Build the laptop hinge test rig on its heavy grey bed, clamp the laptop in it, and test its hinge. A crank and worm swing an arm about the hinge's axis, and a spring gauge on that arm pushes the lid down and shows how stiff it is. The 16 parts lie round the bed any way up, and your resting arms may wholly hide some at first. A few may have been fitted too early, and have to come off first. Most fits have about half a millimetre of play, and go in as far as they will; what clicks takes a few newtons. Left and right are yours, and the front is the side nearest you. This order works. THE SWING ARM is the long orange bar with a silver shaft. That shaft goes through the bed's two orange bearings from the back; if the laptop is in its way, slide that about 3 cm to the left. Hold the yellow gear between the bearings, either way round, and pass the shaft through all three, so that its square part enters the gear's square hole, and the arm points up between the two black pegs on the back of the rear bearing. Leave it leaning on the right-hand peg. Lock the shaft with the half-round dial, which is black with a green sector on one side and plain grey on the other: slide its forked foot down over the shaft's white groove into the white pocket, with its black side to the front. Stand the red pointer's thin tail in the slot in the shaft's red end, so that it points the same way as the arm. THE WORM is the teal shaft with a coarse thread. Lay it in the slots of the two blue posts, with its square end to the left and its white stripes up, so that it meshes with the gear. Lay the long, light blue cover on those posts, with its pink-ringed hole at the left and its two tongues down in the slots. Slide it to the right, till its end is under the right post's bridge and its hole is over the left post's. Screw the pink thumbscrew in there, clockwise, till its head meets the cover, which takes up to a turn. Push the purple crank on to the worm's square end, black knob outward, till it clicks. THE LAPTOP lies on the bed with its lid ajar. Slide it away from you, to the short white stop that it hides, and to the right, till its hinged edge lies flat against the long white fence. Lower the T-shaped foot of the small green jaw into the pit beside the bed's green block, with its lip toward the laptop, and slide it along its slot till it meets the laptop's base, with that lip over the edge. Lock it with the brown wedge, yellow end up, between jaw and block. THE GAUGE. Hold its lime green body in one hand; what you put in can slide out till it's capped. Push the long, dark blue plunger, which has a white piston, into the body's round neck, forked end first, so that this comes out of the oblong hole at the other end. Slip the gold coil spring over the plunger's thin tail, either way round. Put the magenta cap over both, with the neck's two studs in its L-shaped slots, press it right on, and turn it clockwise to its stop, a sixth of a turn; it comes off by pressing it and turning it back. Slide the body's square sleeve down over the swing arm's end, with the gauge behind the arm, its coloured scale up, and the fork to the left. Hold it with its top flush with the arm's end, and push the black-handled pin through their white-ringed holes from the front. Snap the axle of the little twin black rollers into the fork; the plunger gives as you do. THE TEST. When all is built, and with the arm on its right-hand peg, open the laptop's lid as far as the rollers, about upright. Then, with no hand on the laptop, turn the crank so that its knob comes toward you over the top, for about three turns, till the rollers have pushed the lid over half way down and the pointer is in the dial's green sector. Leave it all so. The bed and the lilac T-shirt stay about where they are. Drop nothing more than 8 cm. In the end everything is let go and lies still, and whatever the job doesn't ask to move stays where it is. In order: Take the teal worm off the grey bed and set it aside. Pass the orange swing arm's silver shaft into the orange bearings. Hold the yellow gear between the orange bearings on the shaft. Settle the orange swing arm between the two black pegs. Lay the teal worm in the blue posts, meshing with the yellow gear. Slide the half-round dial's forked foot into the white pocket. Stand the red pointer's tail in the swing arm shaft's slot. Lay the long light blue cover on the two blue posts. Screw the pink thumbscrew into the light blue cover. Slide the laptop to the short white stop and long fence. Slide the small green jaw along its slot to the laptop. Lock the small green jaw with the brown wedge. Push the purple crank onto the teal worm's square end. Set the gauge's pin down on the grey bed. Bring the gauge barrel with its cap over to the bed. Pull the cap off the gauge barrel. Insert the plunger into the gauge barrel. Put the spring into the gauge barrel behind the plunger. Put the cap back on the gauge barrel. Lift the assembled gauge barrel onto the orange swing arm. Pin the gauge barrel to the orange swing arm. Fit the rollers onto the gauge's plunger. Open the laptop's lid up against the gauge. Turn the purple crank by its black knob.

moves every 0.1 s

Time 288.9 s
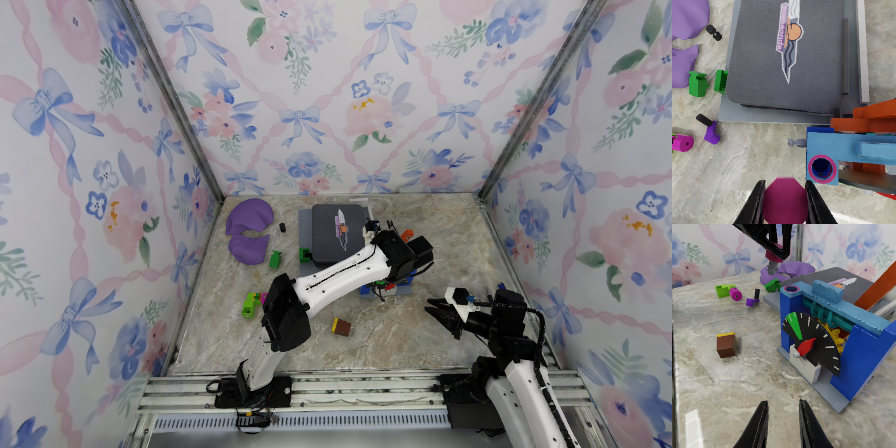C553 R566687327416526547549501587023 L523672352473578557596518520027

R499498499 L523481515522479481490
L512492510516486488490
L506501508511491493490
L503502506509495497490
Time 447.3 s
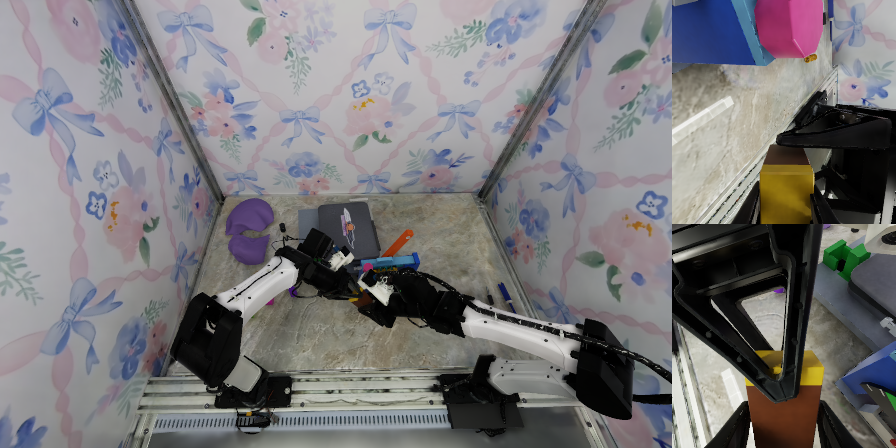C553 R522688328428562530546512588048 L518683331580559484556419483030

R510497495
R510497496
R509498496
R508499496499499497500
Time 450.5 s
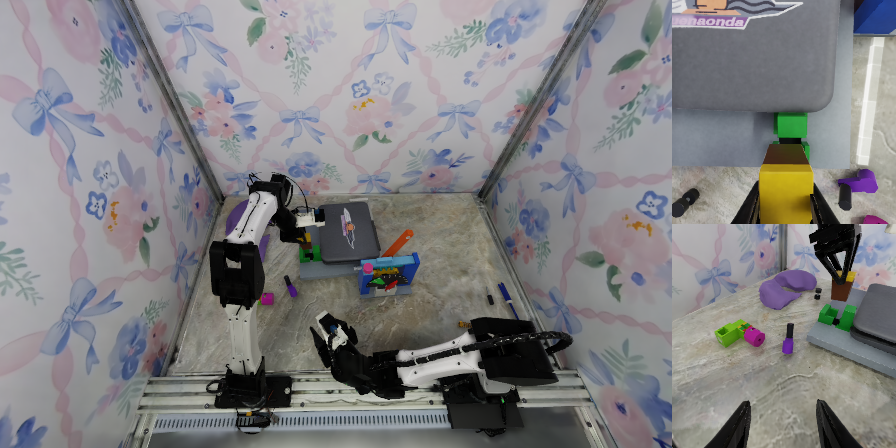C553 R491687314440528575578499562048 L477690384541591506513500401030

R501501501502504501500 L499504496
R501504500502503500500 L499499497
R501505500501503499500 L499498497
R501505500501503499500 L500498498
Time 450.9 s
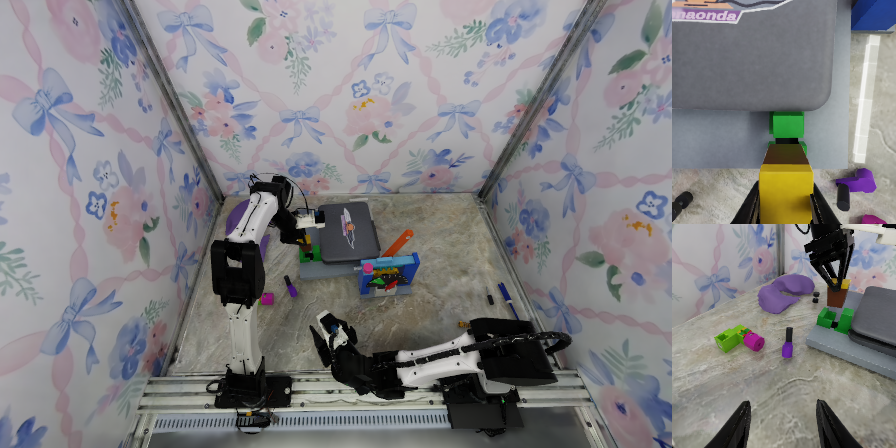C553 R491687314441526576579500561048 L477691383541591504513499401030

R501506500 L500498499
R501503500
R500501501 L500498501
L500498501
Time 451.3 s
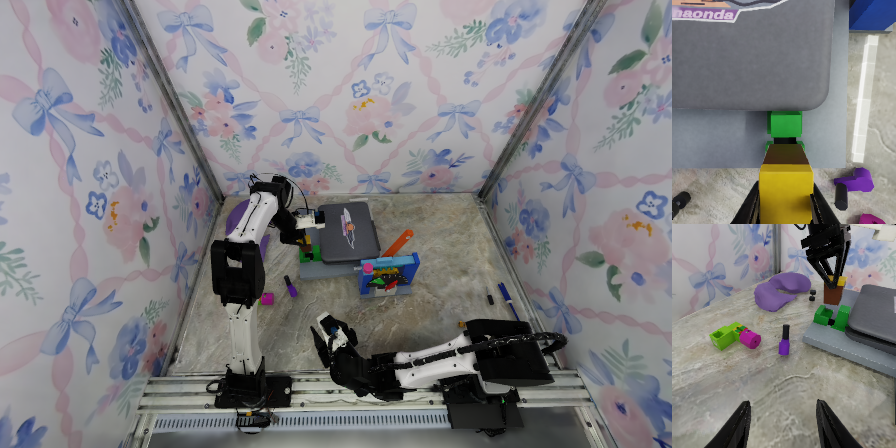C553 R492688314443526578580499560048 L477691383541591503513498401030

L500498501
L500498501
L500498501
L500498501
L500498501
L500498501
L500498501
L500498501
L500498501
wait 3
L500503500
L500506500
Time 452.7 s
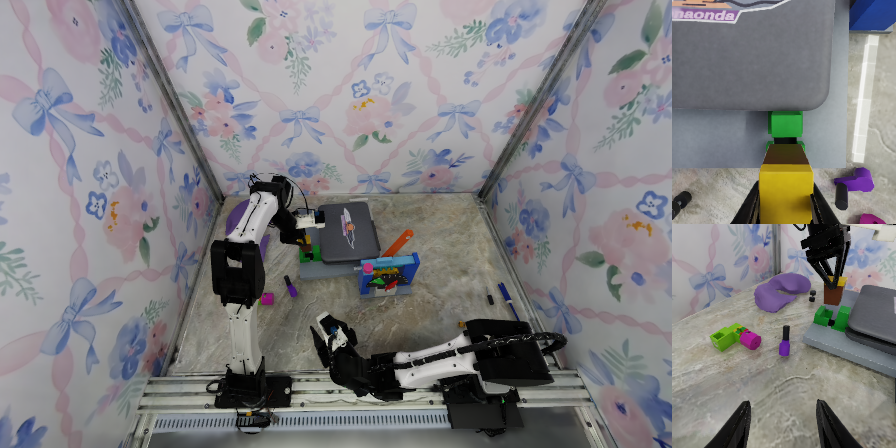C553 R491688314443526578580499560048 L477691383541591504513498401030

L501511500
L501515500
L502515500501499500490
L502511500
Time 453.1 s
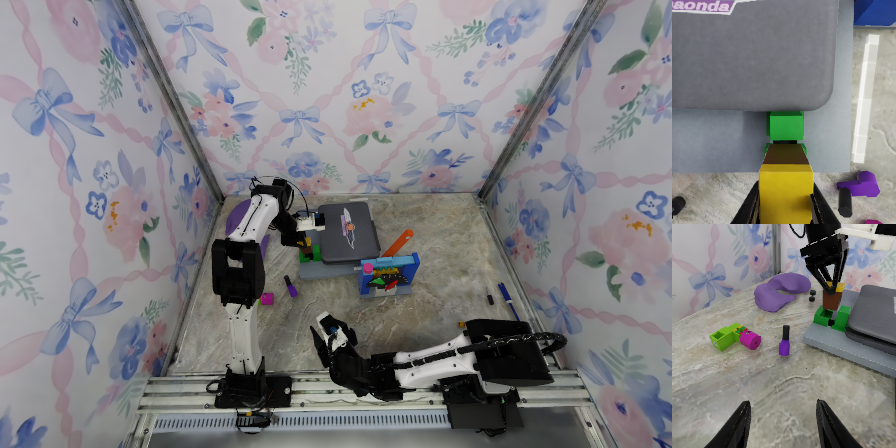C553 R491688314443526578580499560048 L477695383541591503513498401030

L502509501
L503506501
L503506501
L503506499
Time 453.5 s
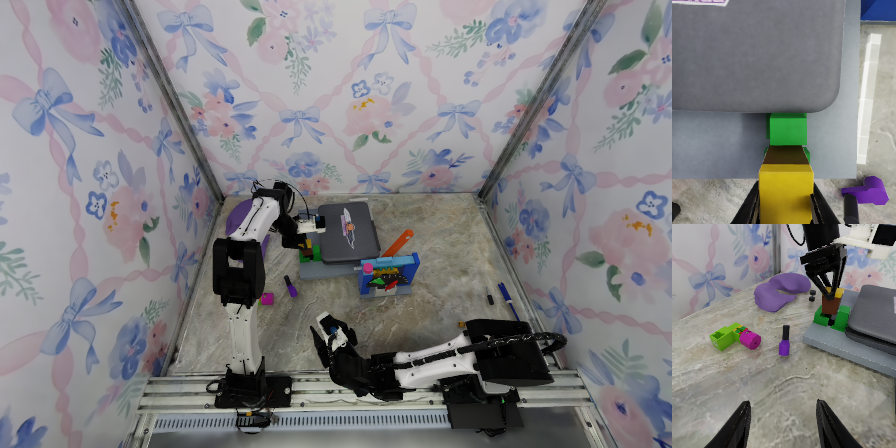C553 R491688314443526578580499560048 L477697383541591504513498401030

L502505499
L502503500
L502501499
hold
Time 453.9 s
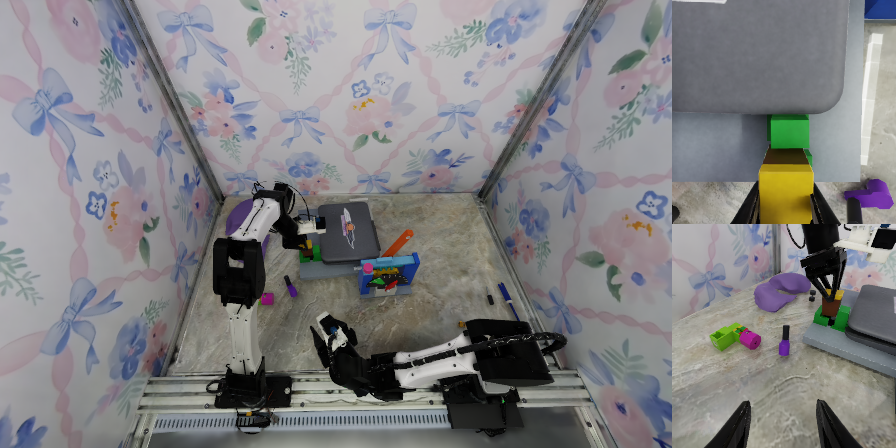C553 R491688314443526578580499560048 L477698383541591504513499401030

L502500498
L502500498
L501500498
hold
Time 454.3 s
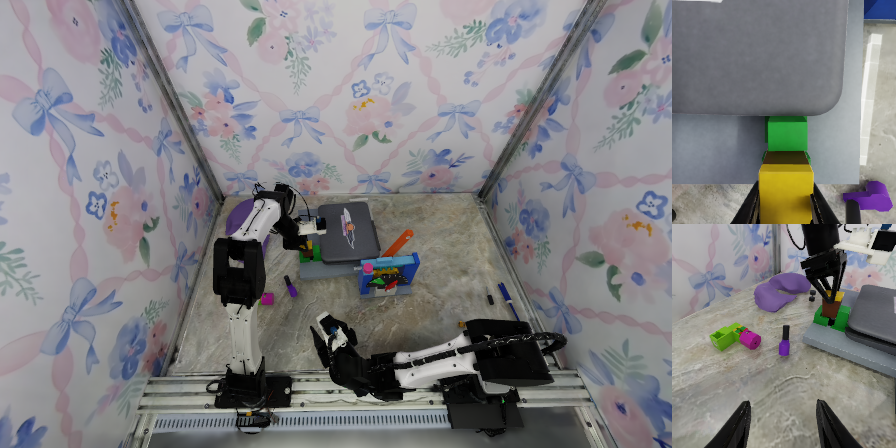C553 R491688314443526578580499560048 L478699383541591504513498401030

L500498500
L500496501
L500497500
hold
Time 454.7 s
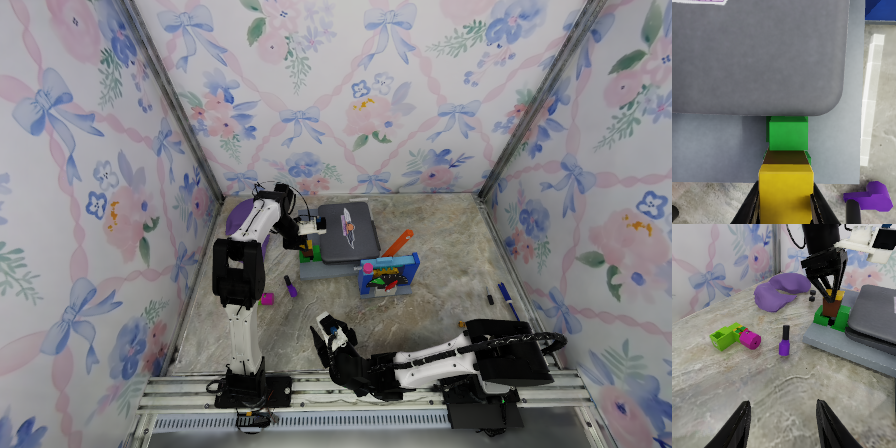C553 R491688314443526578580499560048 L478698383541591505513500401030

hold
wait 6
L500503499
L500506499
L501508500
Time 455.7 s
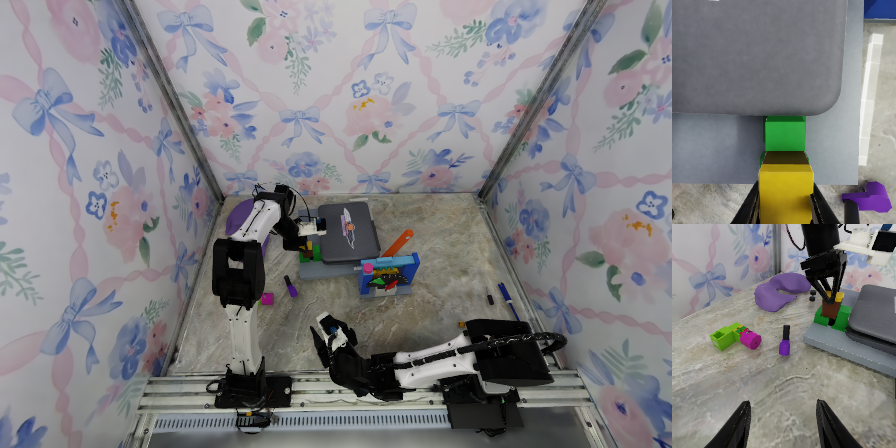C553 R491688314443526578580499560048 L478699382541591505513499401030

L501507502
L501508501
L501509501
L501510501
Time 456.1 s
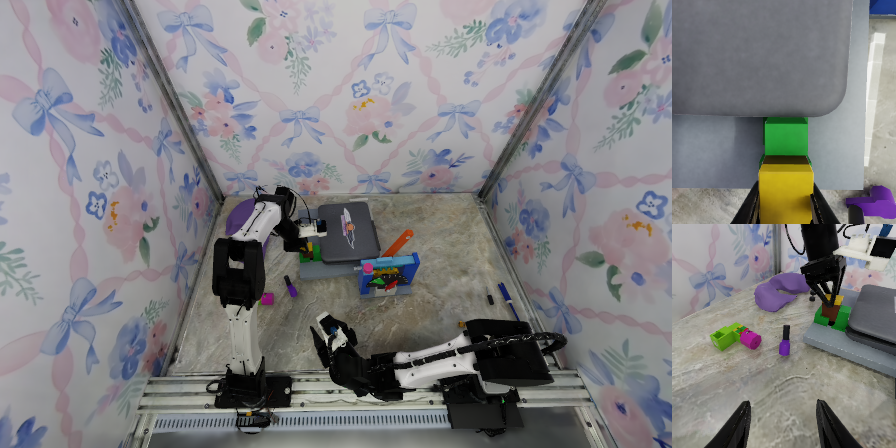C553 R491688314443526578580499560048 L478701382541591505513500401030

L502510501
L501508501
L501508501
L501508500
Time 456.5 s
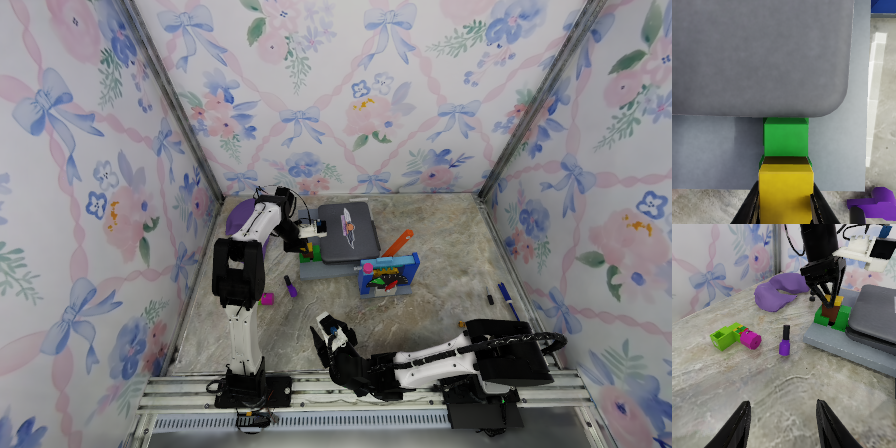C553 R491688314443526578580499560048 L478702382541591506513500401030

L501508500
L501508500
L501508500
L501508499
L500500500500500500490
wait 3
L499508498498500505490
L498516496496501510490
L496520494495501511490
L493522493493500509490
L489524492492499504490
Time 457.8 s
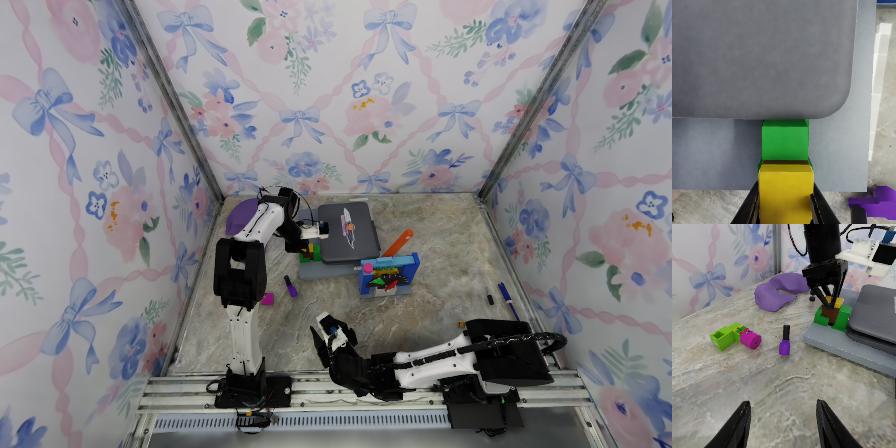C553 R491688314443526578580499560048 L478702382537593506512501401030

L485528490492499500490
L484531488491499501490
L486534486489499503490
L486537483487500508490
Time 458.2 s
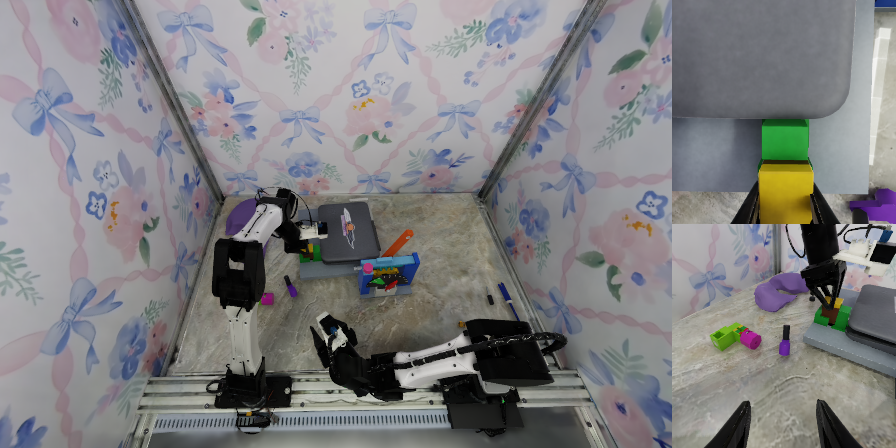C553 R491688314443526578580499560048 L478703382539592507512502401030

L485541480485500512490
L485541481485500512490
L484540481485500511490
L484540481485500511490
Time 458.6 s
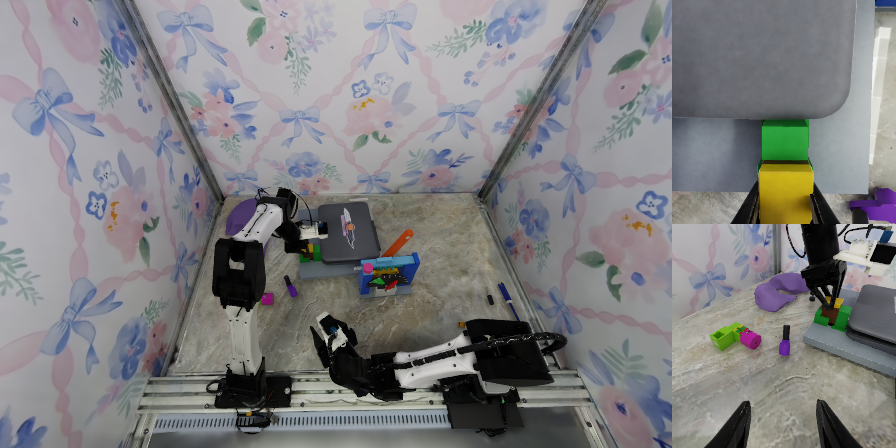C553 R491688314443526578580499560048 L478703382539592506512502401030

L484540481486500511490
L484540481486500511490
L483540481486500511490
L483540481486500510490
L483540481486500510490
L488530486489500508490
L492520491493500505490
L496511495496500503490
L499501500500500500490
L499502500
L498502500
L498503499
L498503499
L498503499
L498502499
L498503499
L498502499
L499502499499500501514
L499502500499500501514
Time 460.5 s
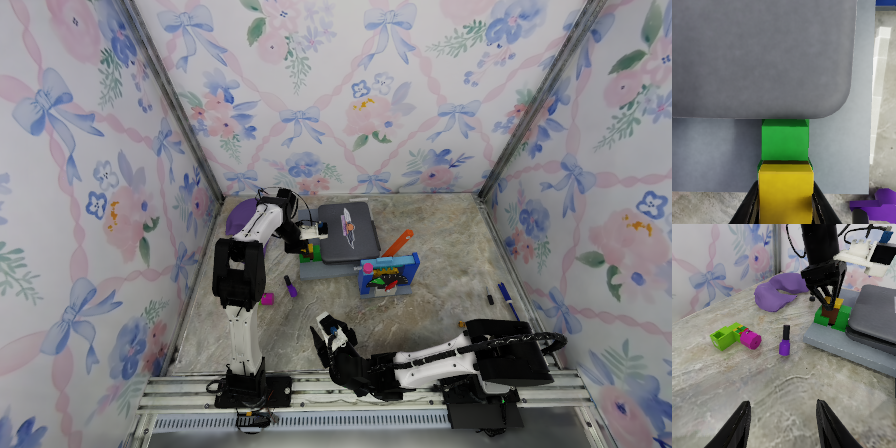C553 R491688314443526578580499560048 L478703382538592506512502401037

L499502500499500501511
hold
hold
hold
hold
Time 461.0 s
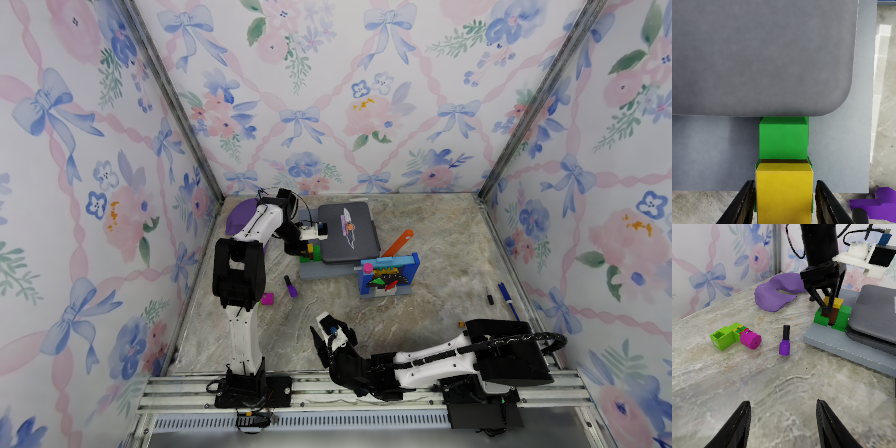C553 R491688314443526578580499560048 L478704382538592506512501401042

hold
hold
hold
hold
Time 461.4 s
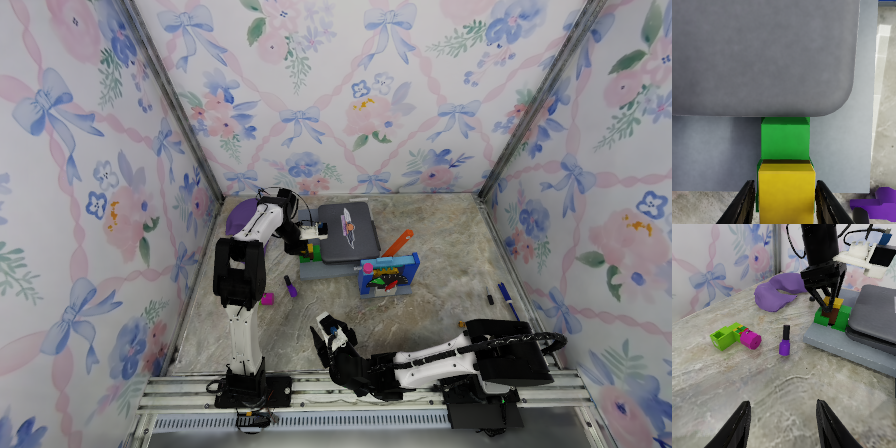C553 R491688314443526578580499560048 L478703382538592506512501401042

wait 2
L498497500
L495493499
L493490499
L493489499
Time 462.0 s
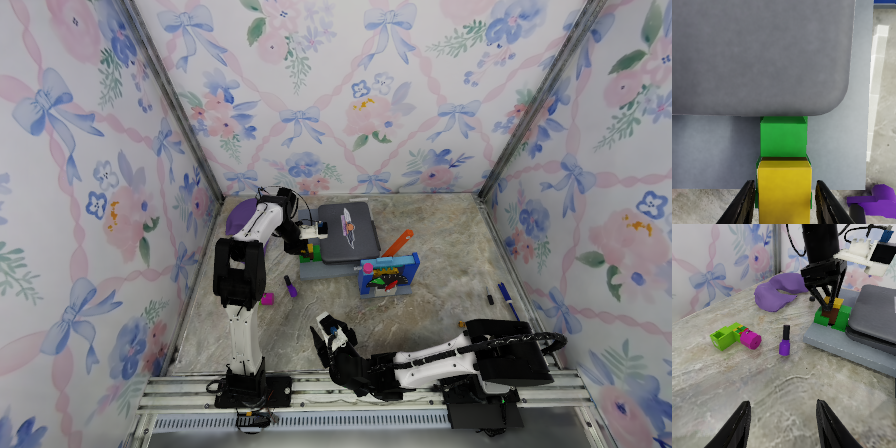C553 R491688314443526578580499560048 L478702382538593505512500401042

L494488499
L493488499
L493488499501499499500
L493488499
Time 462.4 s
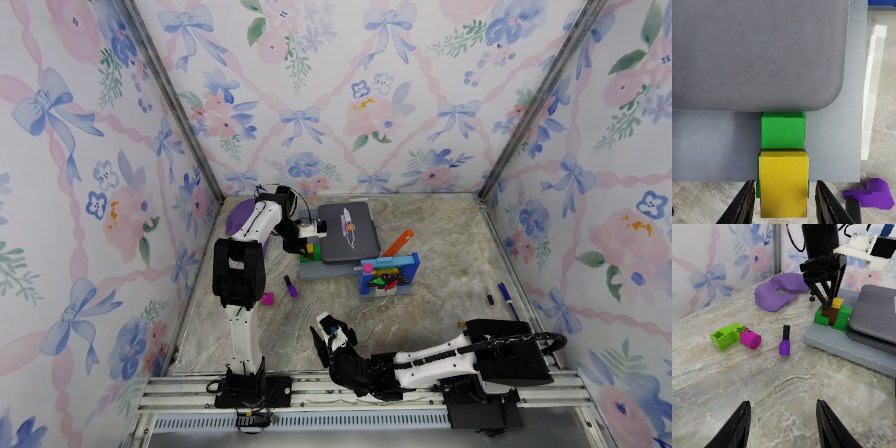C553 R491688314443526578580499560048 L477700382537593504513499401042

L493487498501498500500
L493485499501497500500
L493484498501495501500
L492483498500493501500
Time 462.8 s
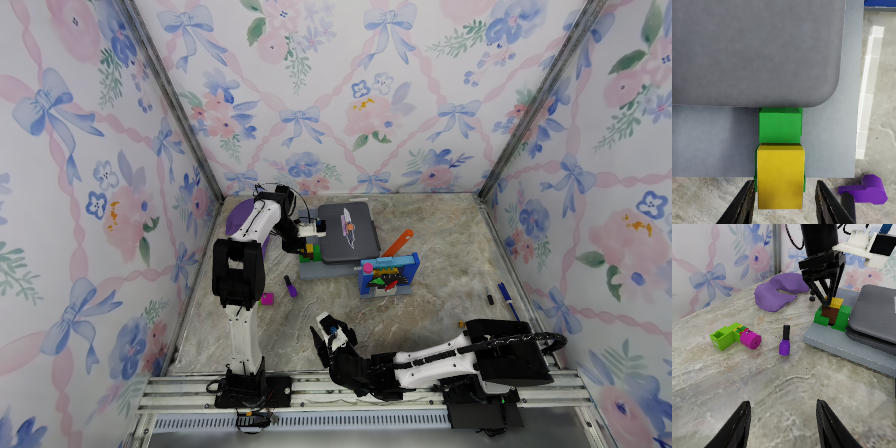C553 R491688314443526578580499560048 L476700381537593503514498401042

L493483497500492501505
L494482496501492502505
L494482495501490502500
L493480494501488503500
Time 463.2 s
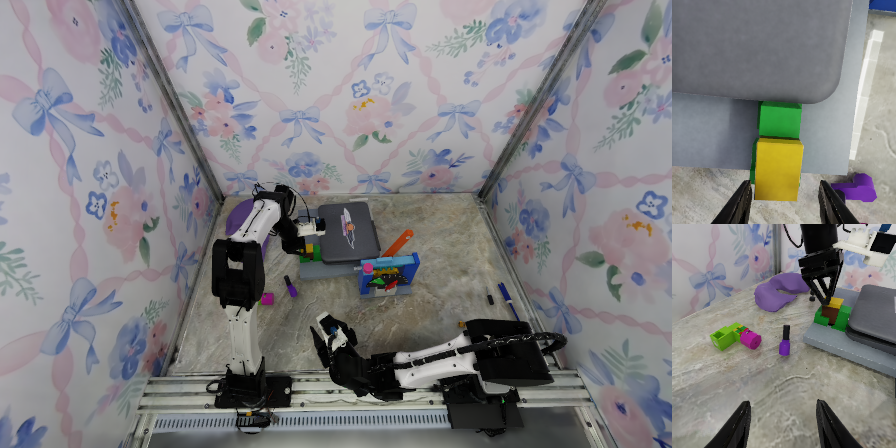C553 R491688314443526578580499560048 L475698381535594503521496402047

L493481492500485504500
L492484490498483504500
L491486484495473506500
L490487480493464508500
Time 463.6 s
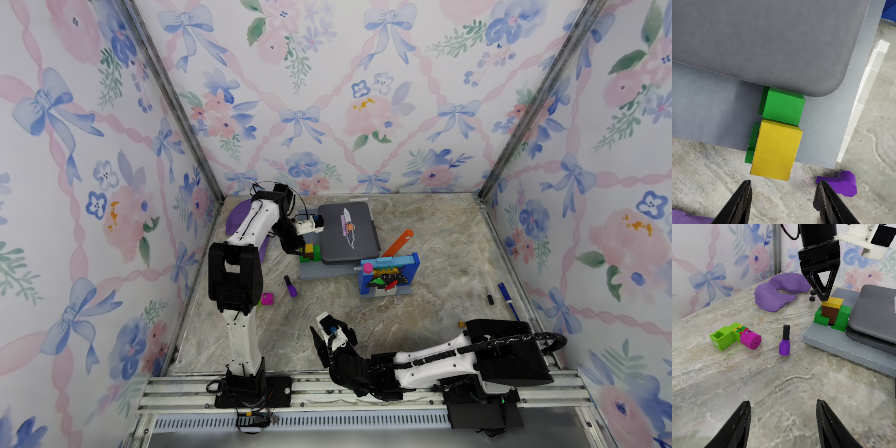C553 R491688314443526578580499560048 L474696378530595505539493408047

L490486475494455510500
L489485475495448511500
L488488476498444511500
L487492479501441511500
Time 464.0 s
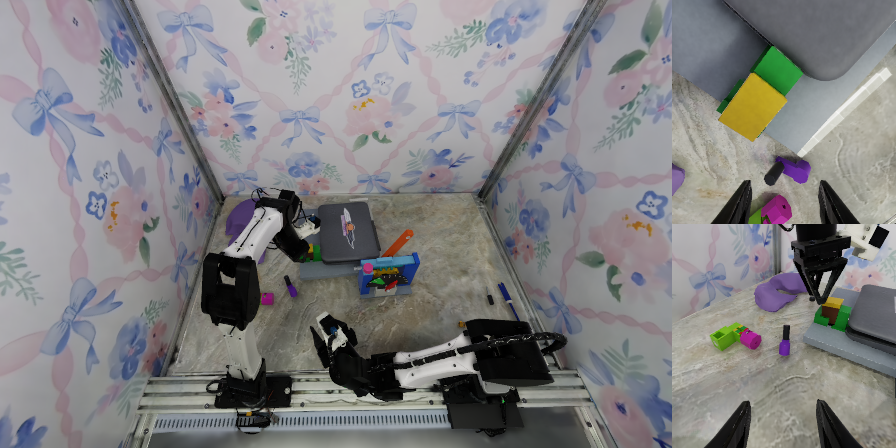C553 R491688314443526578580499560048 L473694369516598507576492435047

L486500480504440510500
L486504482507440509500
L487510483511440507500
L487513486515440505500
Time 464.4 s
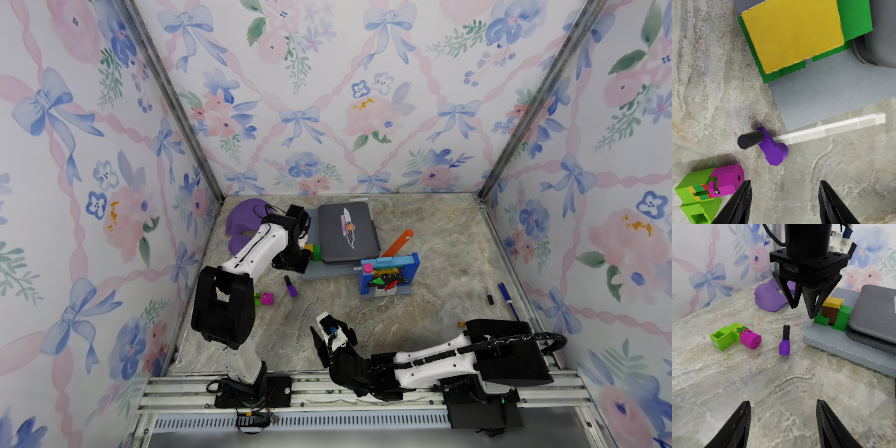C553 R491688314443526578580499560048 L471699359501599511599501483047

L488516486517443504500
L488517488518446503500
L490514492519454502500
L490511494518460501500
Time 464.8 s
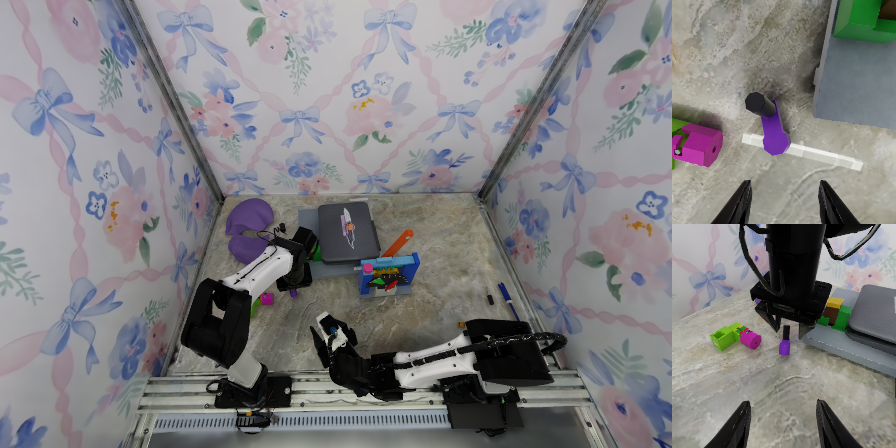C553 R491688314443526578580499560048 L469707350489598517596506529047

L491506498516470500500
L492502501514477500500
L493498505512485500500
L494496505509491501500
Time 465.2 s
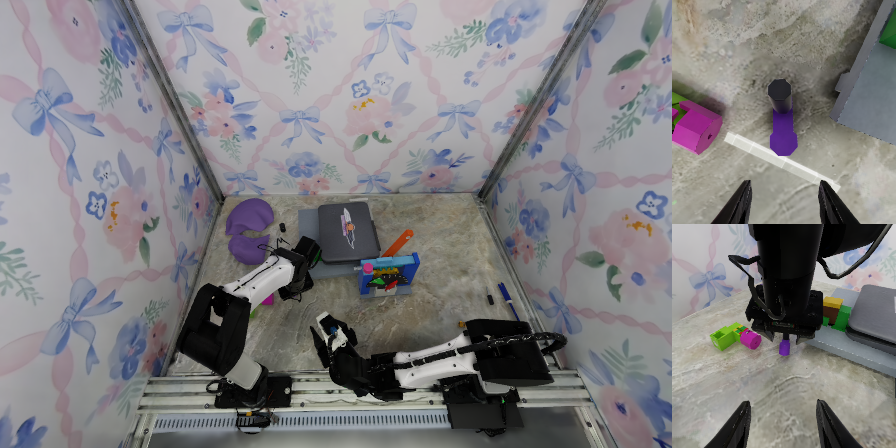C553 R491688314443526578580499560048 L469709348485596522588503548047

L494494505507494501500
L494494504506496502500
L494494503506497502500
L495495503505498502500
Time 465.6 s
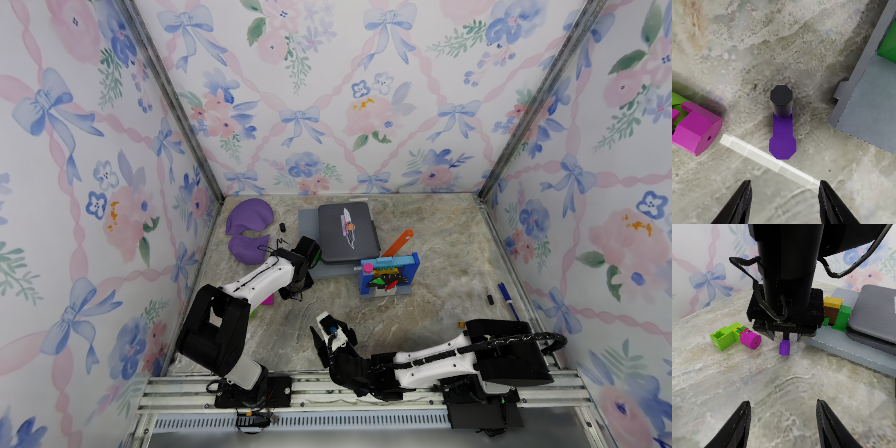C553 R491688314443526578580499560048 L468709349484596524586502551047

L495496502504499502500
L497498502
L498500501
hold
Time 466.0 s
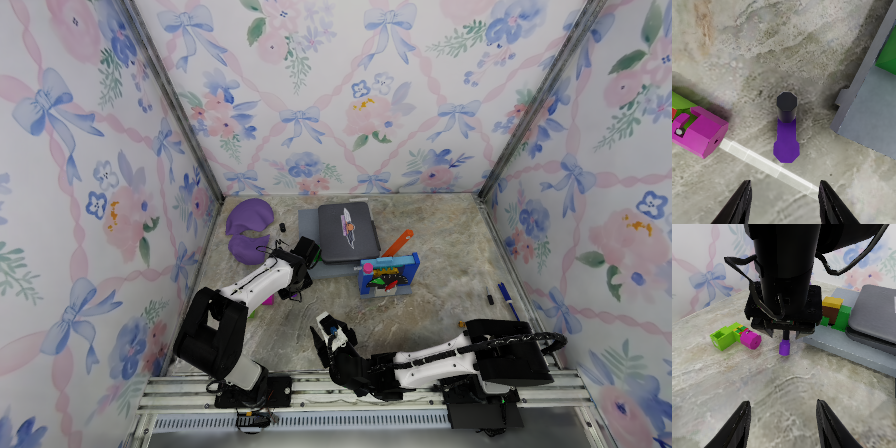C553 R491688314443526578580499560048 L467708350482595527586502551047

hold
hold
hold
L499506501
L497511502500499499500
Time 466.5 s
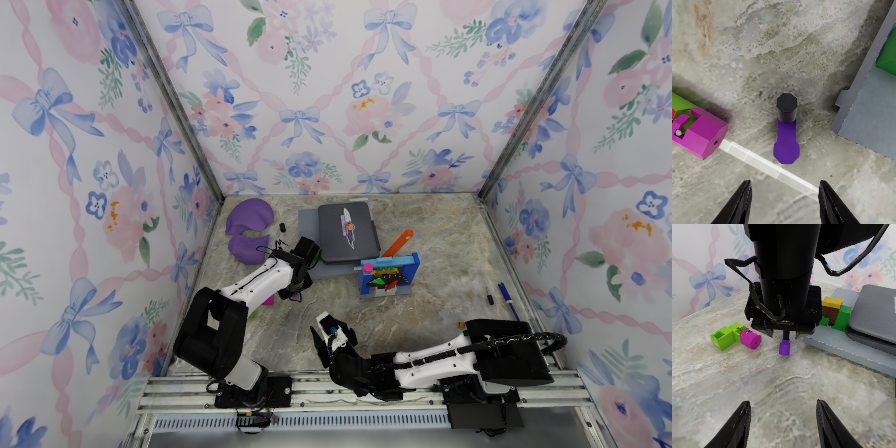C553 R491688314443526578580499560048 L467708350482595527586502551047

L496518504
L496522506
L497522508
L498519507
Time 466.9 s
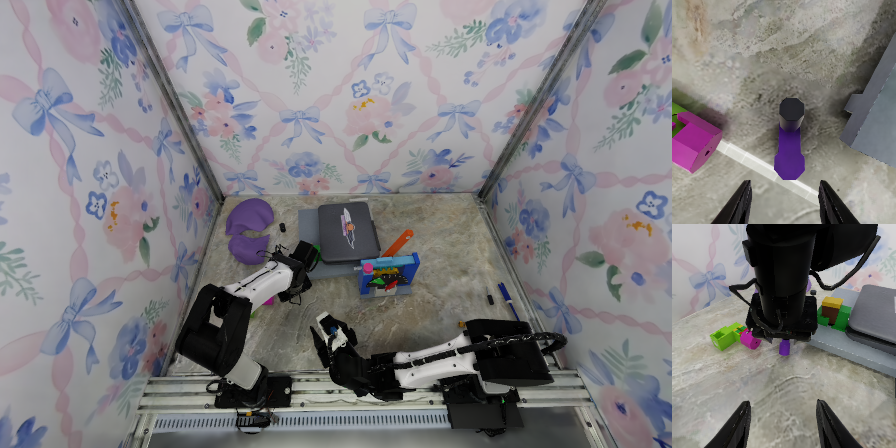C553 R491688314443526578580499560048 L466713350482594528585501553047

L499517506
L499515505
L499516504
L498516503
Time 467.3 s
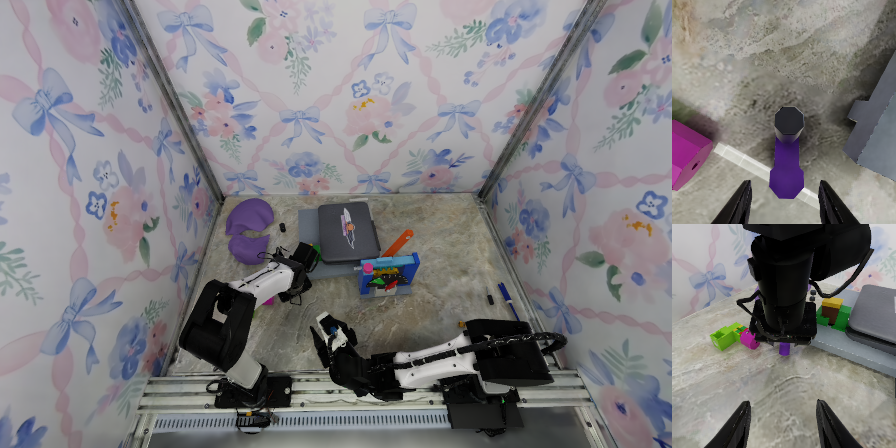C553 R491688314443526578580499560048 L466716351482594529585500553047

L498514503
L498513502
L498514502
L498512501497501500500
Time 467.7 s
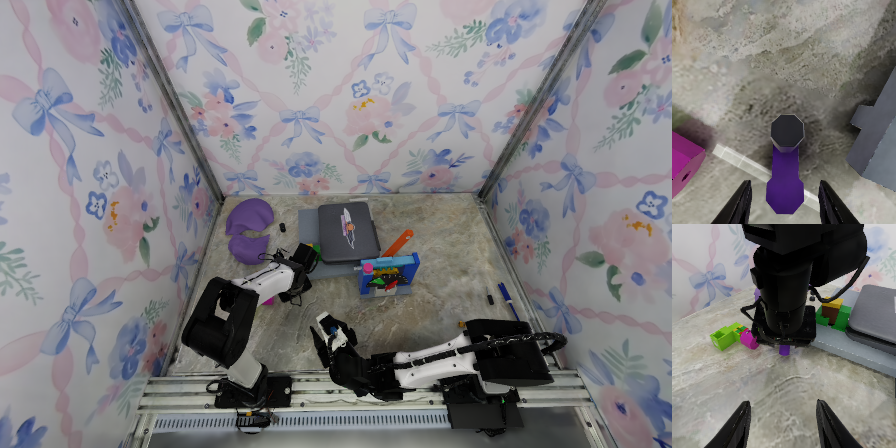C553 R491688314443526578580499560048 L466718352482594529585500553047

L498510501497501500500
L499508500497501500500
L499507500497501499500
L499507499497501500500
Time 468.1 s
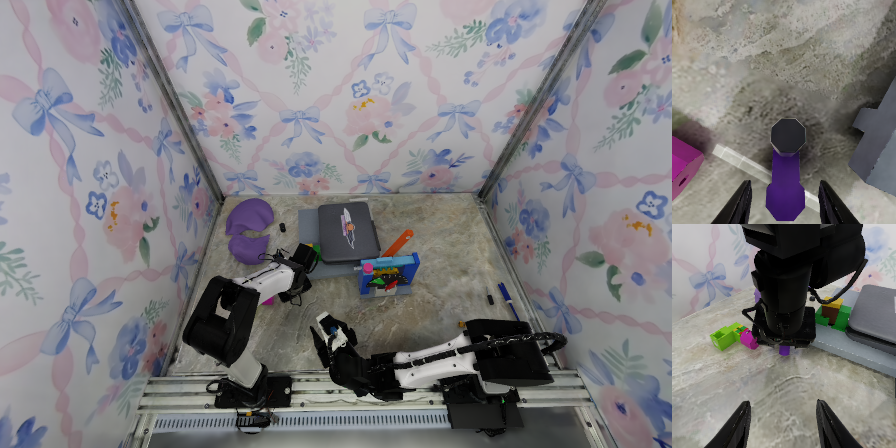C553 R491688314443526578580499560048 L466719353482594529585500553047

L499507499497501500500
L500506499497501499500
L501504500
hold
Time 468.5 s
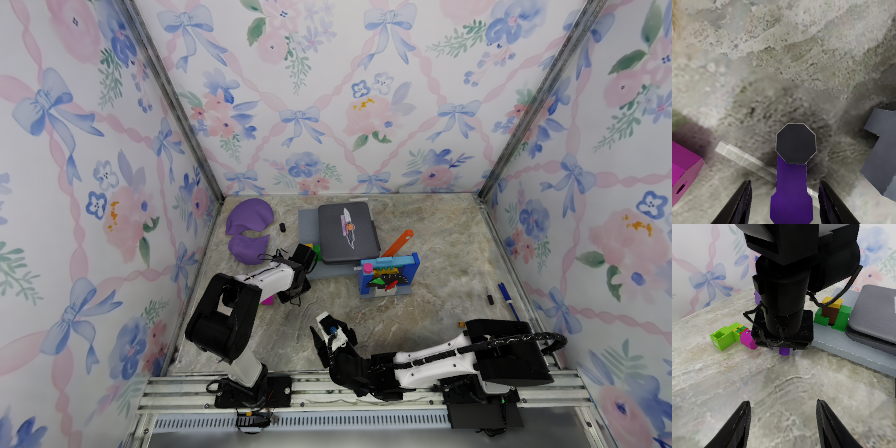C553 R491688314443526578580499560048 L465721352482595526585501552047

L502500501
L502499501
hold
hold
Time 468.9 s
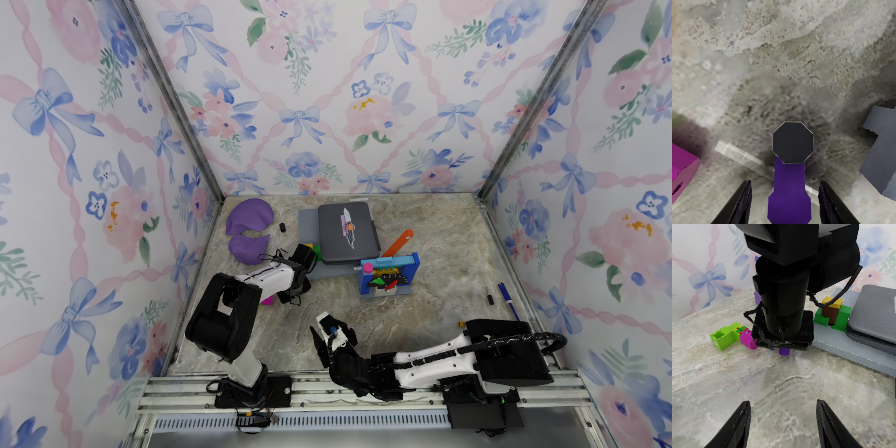C553 R491688314443526578580499560048 L465721352483595526585501552047

hold
hold
L500499501501500500464
L500499501501500500464
L500499501501500500480
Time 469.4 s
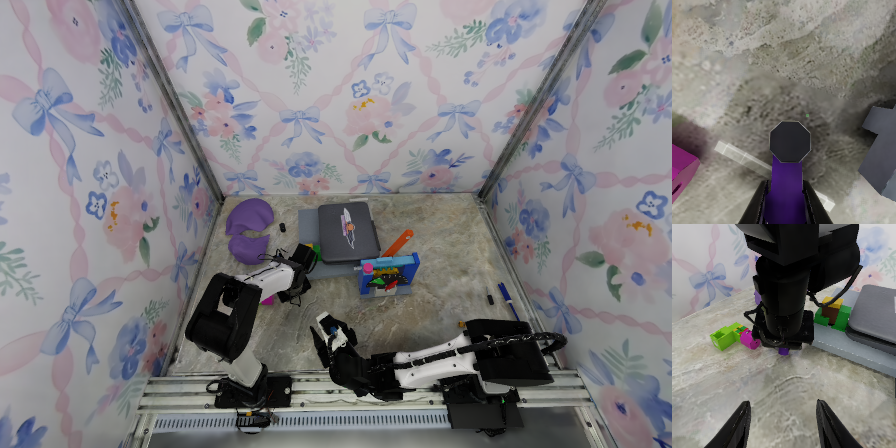C553 R491688314443526578580499560048 L466721352483595526585501552023

L500499501500500500488
L500499500500500500488
L500499501500500500488
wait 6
R510501500498499498500 L500493499
R520503501496499496500 L500485499
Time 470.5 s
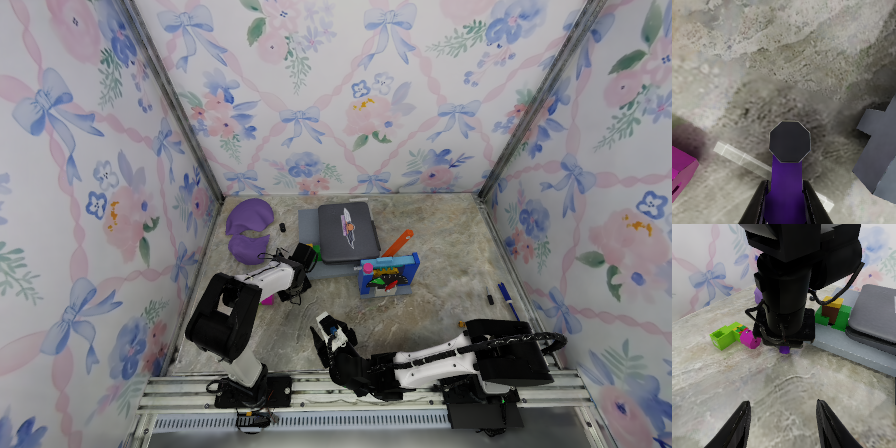C553 R492689314443527577580498560048 L466720353483595527585500552023

R538504500493499493500 L509472500505496493490
R551503499490499492500 L518461499510491486490
R558502500488500492500 L529456501516486475490
R560505500486500491500 L537457504520482467490
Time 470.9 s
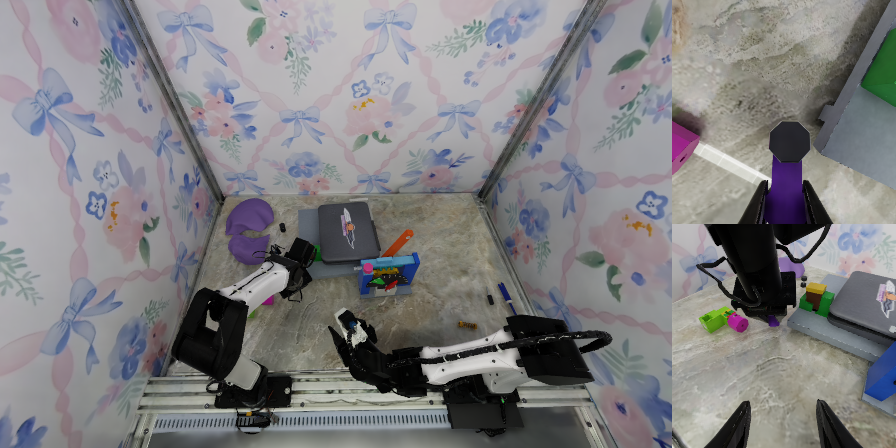C553 R506686314443536574579498561048 L470709354493593536580483558024

R554509499487501491500 L543464504519482460490
R548511498488501491500 L547468504518482455490
R536513498491501492500 L550468508518484451490
R528513498493501493500 L553464511518486448490
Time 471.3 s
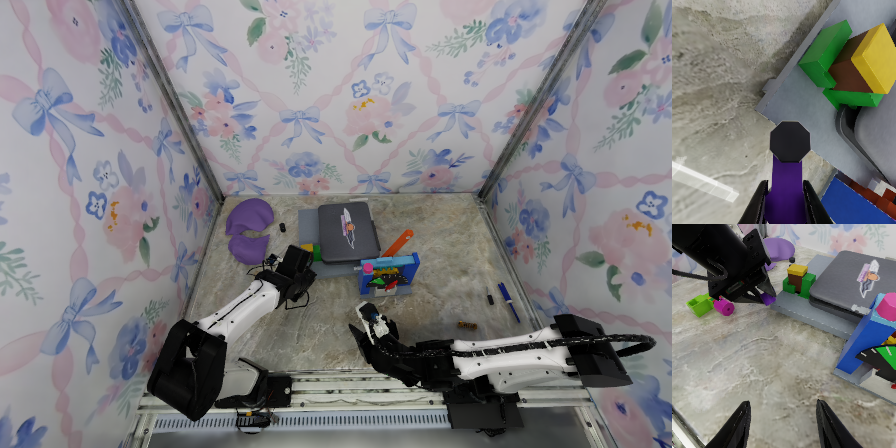C553 R518685315446545571580500560048 L481702354519583553556446563024

R519512499495501494500 L555462512518490446490
R513511499496501496500 L556459513518493444490
R509508500497501497500 L555463512516496446490
R507505500 L554464510514499449490
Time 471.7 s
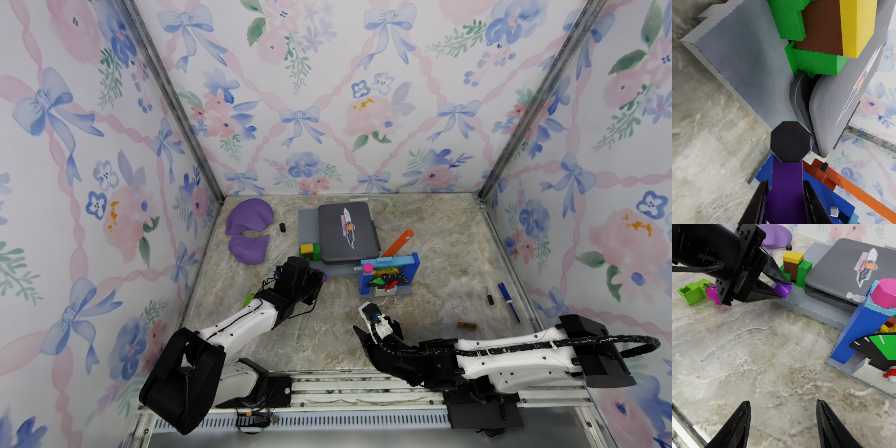C553 R520687314448549570580499560048 L493699355545561565520422560024

R507504500 L553467510511501459490
R506503500 L551470509509502469490
R505502500 L542469508509502478490
R504502500 L532471507509501484490
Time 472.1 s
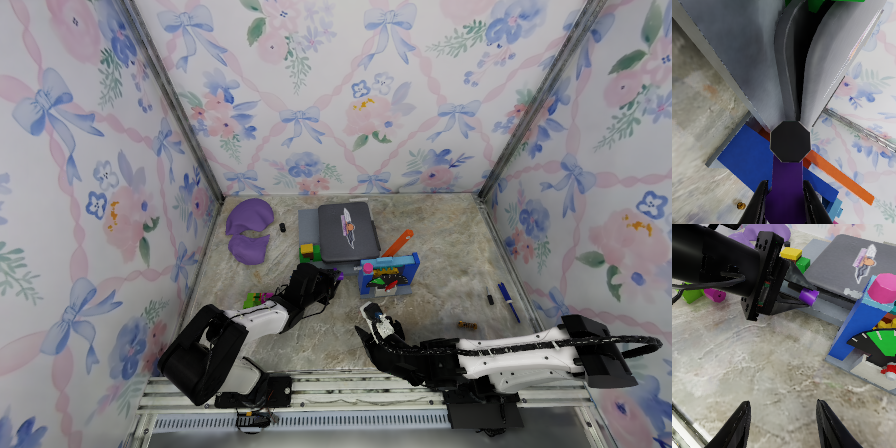C553 R521687314449550570580499560048 L506699356559548565502419558024

R502502500 L520471508508500488490
L513473508508499490490
L508476507507499492490
L507479505507500493490
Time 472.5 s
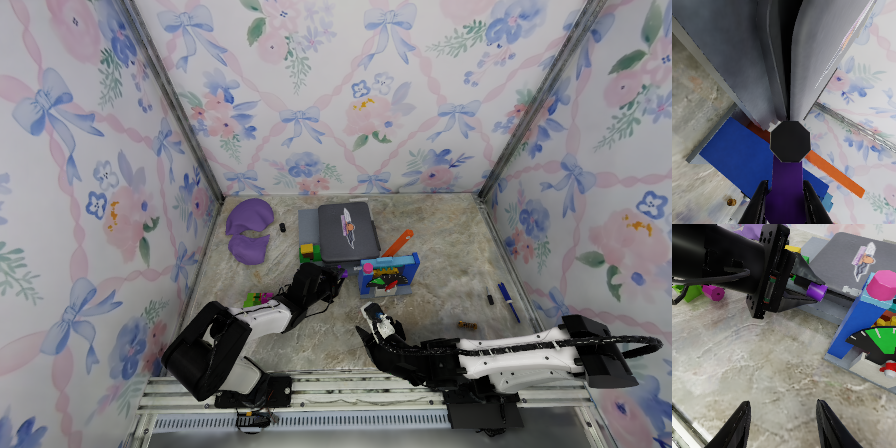C553 R522688314449551570580499560048 L508697357560544566499417556024

L507481504506500494490
L507481504506500494490
L506483504505500494490
L504486504505500496490
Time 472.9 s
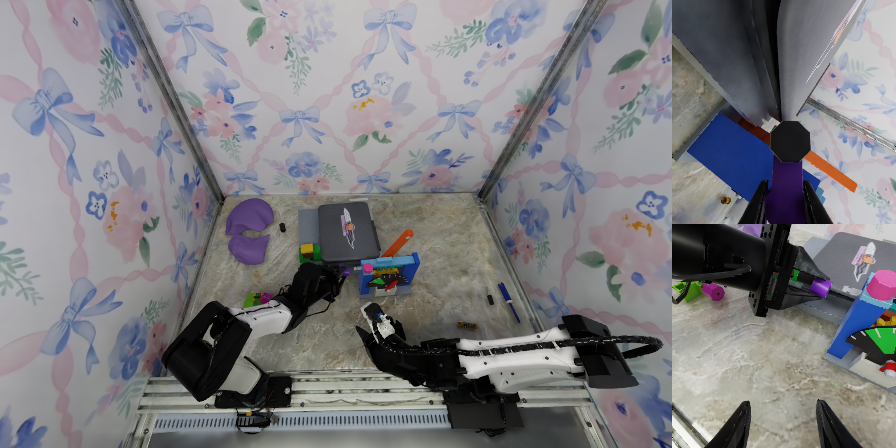C553 R522688314449551570580499560048 L509694357562540568496416554024

L503490503504500497490
L502494502
L501497501
hold
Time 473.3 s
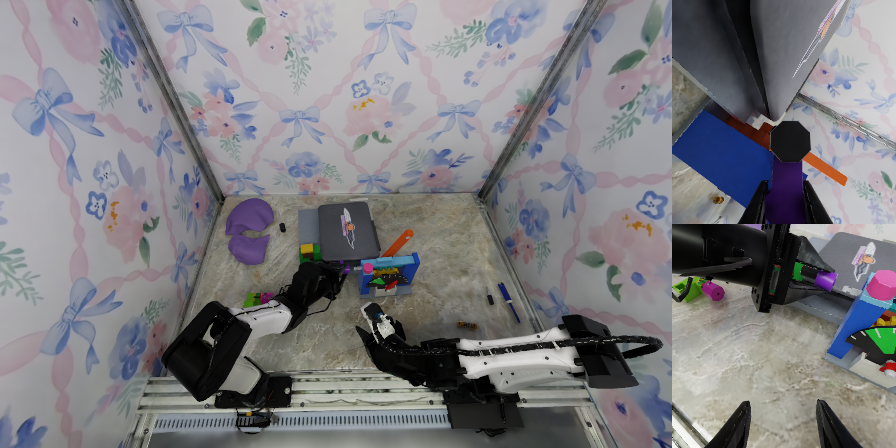C553 R522688314449551570580499560048 L510692358563537569494414551024

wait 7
L502503500498501500490
L505504501
L506505501497502500490
L507505500497501500490
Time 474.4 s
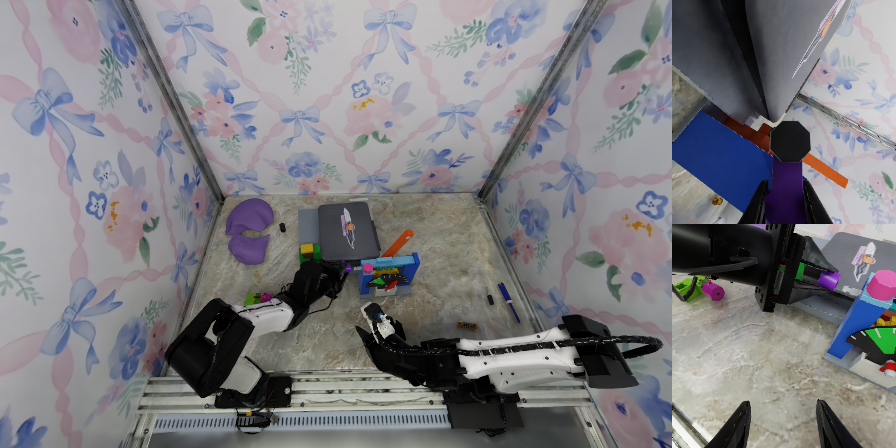C553 R522688314449551570580499560048 L511692359563537568494414551024

L507504499
L505504498
L502504498
L500503499
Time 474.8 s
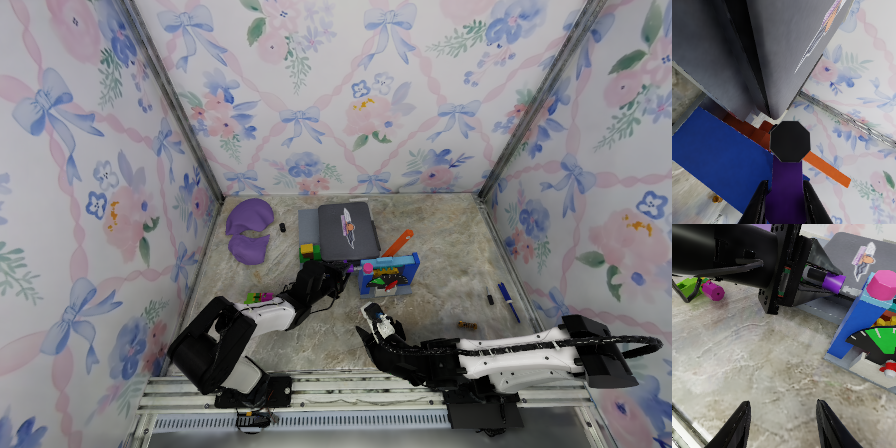C553 R522688314449551570580499560048 L513692359564537567494415552024

L500503499
L500503499
L500503499
L500503499
L500503499
L500503499
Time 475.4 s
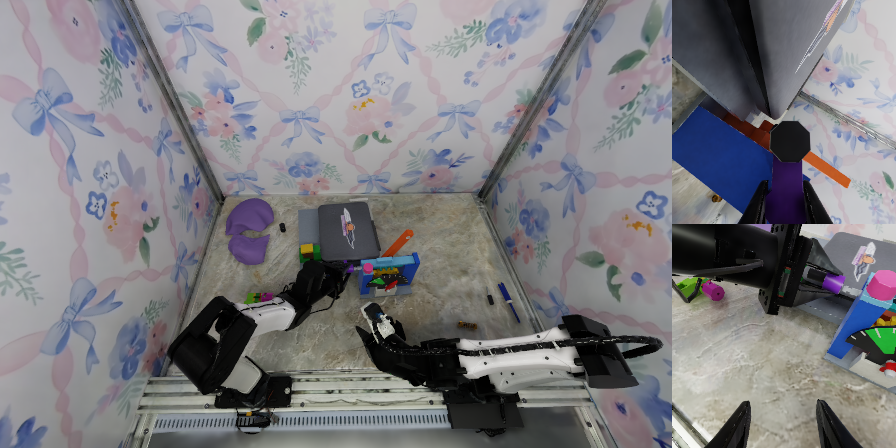C553 R522688314449551570580499560048 L513692359564537567494415553024

L499502499
L499502499
hold
hold
